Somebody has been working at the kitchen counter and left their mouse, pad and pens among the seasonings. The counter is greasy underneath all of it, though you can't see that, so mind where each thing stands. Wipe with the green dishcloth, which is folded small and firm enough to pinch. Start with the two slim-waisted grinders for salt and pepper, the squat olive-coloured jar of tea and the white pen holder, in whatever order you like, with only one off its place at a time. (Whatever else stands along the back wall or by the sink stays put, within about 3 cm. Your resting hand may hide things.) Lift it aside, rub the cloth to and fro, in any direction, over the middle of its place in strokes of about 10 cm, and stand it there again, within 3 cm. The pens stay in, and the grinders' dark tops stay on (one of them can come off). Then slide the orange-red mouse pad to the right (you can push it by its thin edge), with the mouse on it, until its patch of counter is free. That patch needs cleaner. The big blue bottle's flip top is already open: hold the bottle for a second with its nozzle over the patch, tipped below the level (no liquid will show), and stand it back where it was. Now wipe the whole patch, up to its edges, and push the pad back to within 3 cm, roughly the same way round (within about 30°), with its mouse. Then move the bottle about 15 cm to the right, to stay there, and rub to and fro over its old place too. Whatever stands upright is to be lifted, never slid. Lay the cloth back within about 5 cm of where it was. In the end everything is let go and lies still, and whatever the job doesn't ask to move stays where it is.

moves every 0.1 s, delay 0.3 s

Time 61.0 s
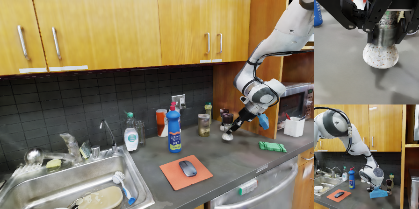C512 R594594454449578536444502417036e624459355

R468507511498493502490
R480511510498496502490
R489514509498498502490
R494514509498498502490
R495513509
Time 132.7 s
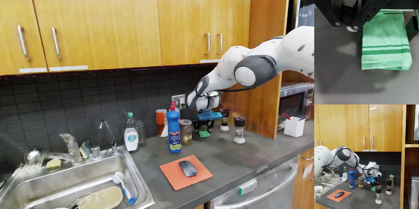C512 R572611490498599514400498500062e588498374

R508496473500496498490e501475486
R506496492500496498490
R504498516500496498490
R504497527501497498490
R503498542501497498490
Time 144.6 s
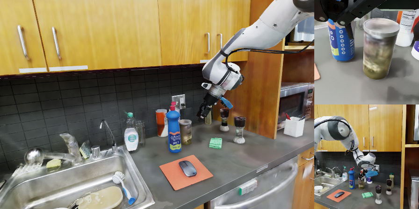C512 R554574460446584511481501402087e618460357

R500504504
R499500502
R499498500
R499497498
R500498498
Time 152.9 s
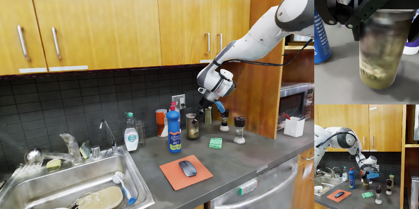C512 R554582475449584519465499406073e615469366

R520503528502510502490
R510511522502507501490
R502516518502505501490
R499518516503504501490
R498517516503504501490
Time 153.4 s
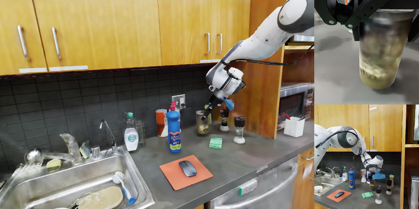C512 R570581484452584525451498413073e619470367

R497515516503503501490
R496509516504502501490
R496504516504502501490
R496501515504501501490
R496501514504501501490
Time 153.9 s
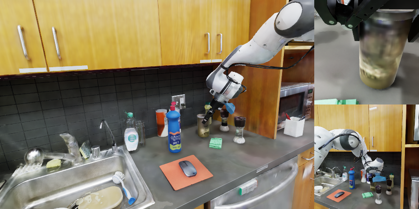C512 R572588484453584525449497414073e619472370

R497501514504501501490
R497501513504501501490
R497501512503501501490
R498501508
R499501505
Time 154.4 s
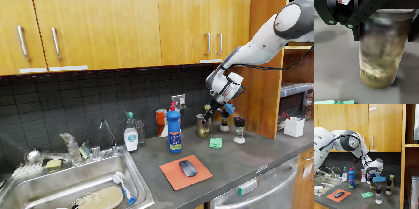C512 R571588485453584527448498415073e619473371

hold
hold
hold
hold
hold
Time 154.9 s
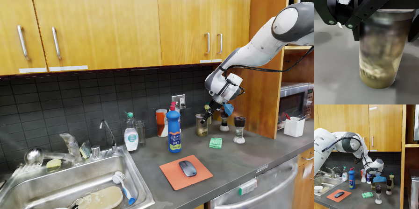C512 R571588488452583529447499415073e618475372

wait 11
R500500498500500500514
R500500498500500500514
R500500498500500500514
R500500499500500500508
R500498500
R500498500
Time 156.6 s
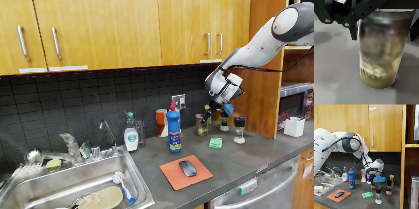C512 R571588488452583529447499415079e618475372

R500498500
R500498500
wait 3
R508493495
R515487491
R528478482500499499500
R538470475
R542469458496492494500
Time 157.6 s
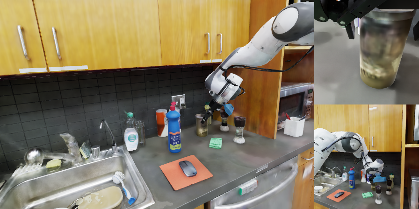C512 R571588488452583529447500415087e619474371

R543470443492485489500
R543474429490478482500
R544476422489474477500
R545478420490472473500
R544479420491471471500
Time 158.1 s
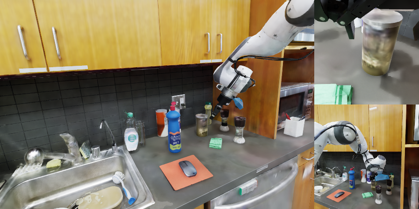C512 R583579478455586525454502411087e623464362

R543479427494469469500
R542479433496468468500
R538479451500465469500
R534479467503462470500
R526480493507459471500
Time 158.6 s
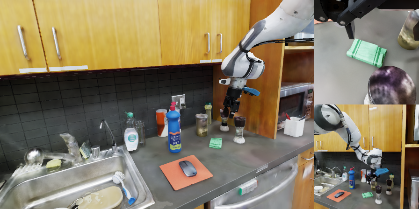C512 R597572453480598503493502400087e623453346

R520482513509457472500
R512488535512457474500
R505493552515458476500
R499504567518461478500
R494513577519465479500
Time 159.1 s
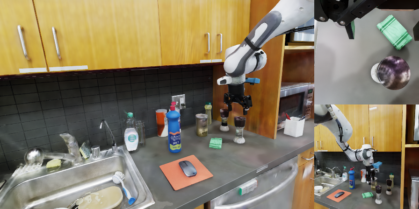C512 R605565445514599508544501410087e623448336

R492522579519471482500
R491527579519478484500
R493529571517485488500
R495530564514490491500
R500537557510494495500
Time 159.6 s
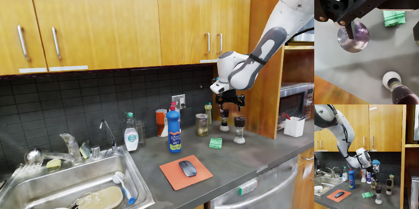C512 R605566464528588539581501441087e621452343

R506543553507498497500
R508542546506500498500
R508538540505500498500
R504525532505500498500
R501513525504500499500
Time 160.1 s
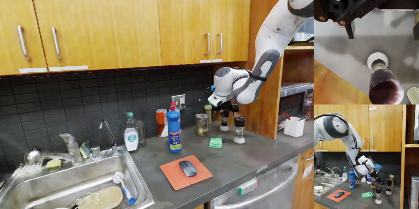C512 R605579480529581552588499452087e617461357

R500504520504501499500
R500500517504501499500
R501500514504501499500
R501501513504501499500
R501502511503501499500
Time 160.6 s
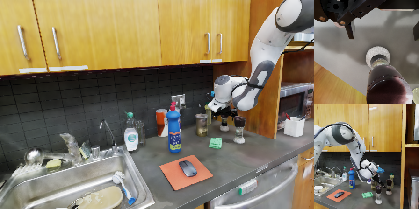C512 R607586485529580552588499453087e616467364

R500503508
R499502505
R500501502
hold
R501498499
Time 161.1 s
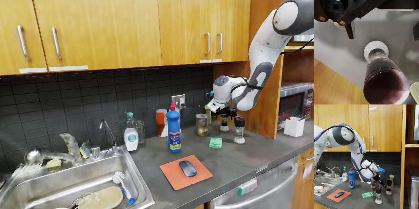C512 R607586488530578554588500452087e615469366

R501498498
R500499498
R500499498
R500499498
R500499498
R500499498
R500499498
R500499498
R500499498
R500499498
R500499498
R500499498
R500499498
R500499498
R500500498
R500500498
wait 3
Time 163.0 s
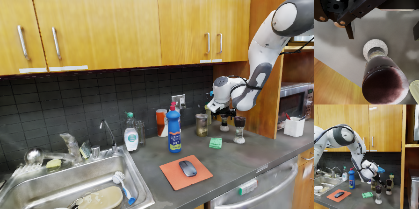C512 R607586489530578555588500452087e615469366

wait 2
R503504505
R506508509
R511518518
R515528527
R517536535
R517540539
R513536537
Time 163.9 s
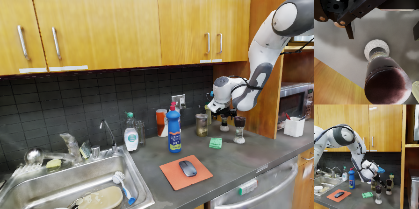C512 R608587489531578554587500451087e615470367

R509530533
R504521526
R501513520
R500509515
R501506512
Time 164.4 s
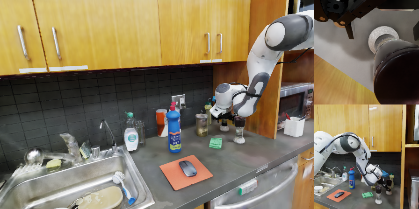C512 R614597496531578554587499451087e616478374

R501506511
R501507510
R501507509
R501506506
R501504504
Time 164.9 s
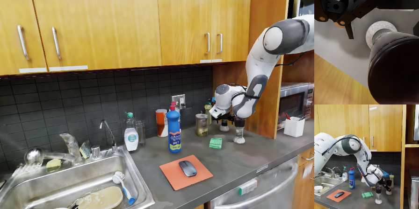C512 R614598499531578555587500451087e616481376

R501501502
hold
R500498499
R500498498
R500499498
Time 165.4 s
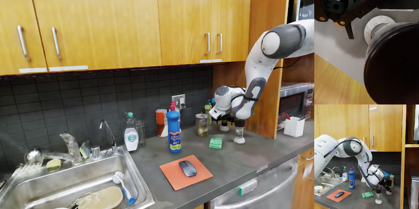C512 R614600501530578555588500452087e616483377

R500499498
R500499498
R500499498
R500499498
R500499498
R500499498
R500499498
R500499498
R500499498
R500499498
R500499498
R500499498500500499460
R500499498500500499460
R500499498500500499460
R500499498500500499460
R500499499500500499460
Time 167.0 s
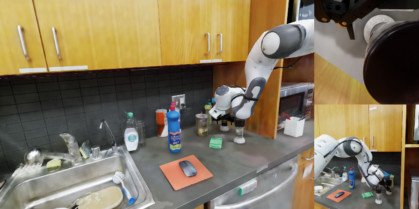C512 R614600501530578555588500452079e616483377

R500500499500500499460
R501500500500500499460
R501500500500500499462
R501500500500500499462
R501500500500500499462
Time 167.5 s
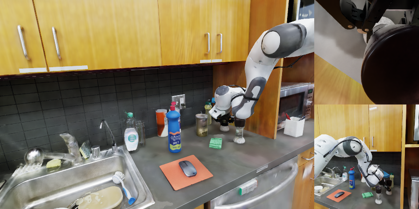C512 R614600501530578555588500452038e616483377

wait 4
R501494500
R501488501
R500479500
R498470499
R489462493501502501490
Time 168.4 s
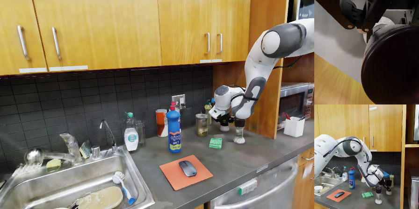C512 R614600501531578554588499452038e615482377

R480458485500504502490
R468453473500506502490
R461450464500507502490
R460449453500507502490
R463449445500508503490
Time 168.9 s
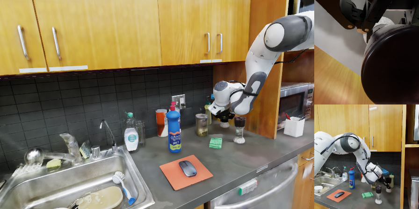C512 R612591499532577555587498451038e615477373

R470453437500509503490
R476456432500509503490
R481461428500509503490
R484465426501508503490
R488471423501507504490
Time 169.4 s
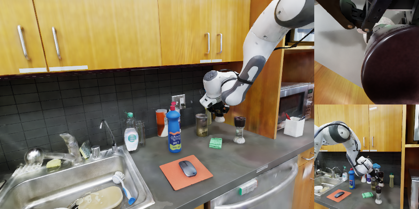C512 R598576484537577552584497445038e612464359

R491476422501507504490
R498486426502506503490
R502495431502505503490
R509510439502504503490
R514521447503503503490
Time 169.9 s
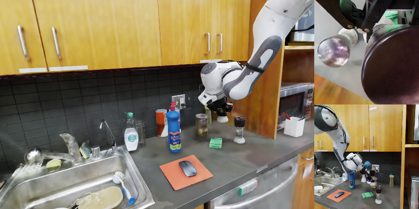C512 R592568457540578549580496440038e614452342

R519533456504502502490
R520541462504500503490
R517543470504499504490
R515544477503499505490
R510538489502500506490
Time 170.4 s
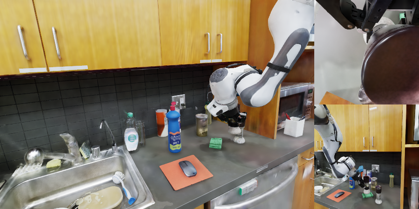C512 R597578433543577546577495437038e617448332

R504533497502500506490
R497525506502500506490
R493520510502500505490
R491517513502501505490
R490515515502501505490
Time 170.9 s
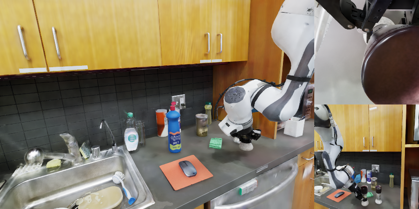C512 R605593421543577548578495438038e616449336

R489510517502500505490
R489505517502500505490
R489502517502500505490
R489499516502500506490
R489500515502500506490
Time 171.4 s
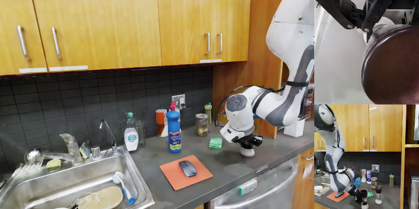C512 R606599420543577547578495437038e614451340

R489499515502500505490
R492500514502500504490
R495500510
R497501505
R498501501
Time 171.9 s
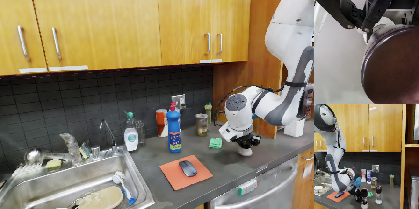C512 R604599423541577549578498438039e614452342

R499501498
R499500498
R499499498
R499499498
R500499498
